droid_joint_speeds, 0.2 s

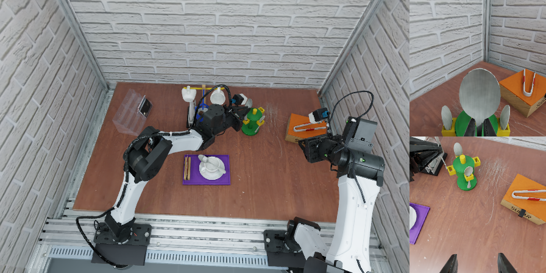R joints -17 54 69 -64 -24 -25, 250 -309 294, 68 21 -70, 29 -96 -1, 40. L joints -42 127 84 37 8 2, 455 -142 196, 63 -77 -10, -77 -63 -1, 9. Camera -150 -5 932, 54 3 -84, 4 -100 -1

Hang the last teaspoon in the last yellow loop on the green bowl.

[0.00, 0.00, 0.00, 0.00, 0.00, 0.00, 0.57, 0.00, 0.05, 0.00, 0.05, 0.01, 0.01, 1.00]
